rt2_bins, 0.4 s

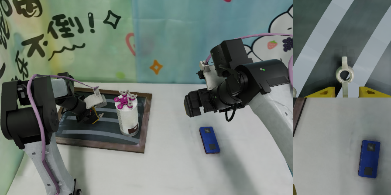R 262 -147 261, 44 13 -89, 29 -96 0, 90. L 366 256 25, 23 -41 -88, -87 -49 0, 21. Camera -118 -2 726, 65 5 -76, 7 -100 -1

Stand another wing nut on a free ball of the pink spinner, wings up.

0 128 128 128 128 128 128 13 128 129 128 128 128 128 201
